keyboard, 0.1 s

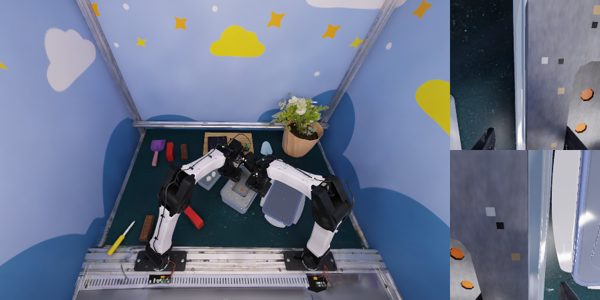R 169 806 403, 3 100 7, 82 2 -57, 51. L 59 807 475, 25 96 10, 81 -15 -56, 54. Camera 880, 2 78 63, 100 -2 0

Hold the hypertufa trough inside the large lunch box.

R> a2 f1 w2 x1 L> d2 f2 s2 x1
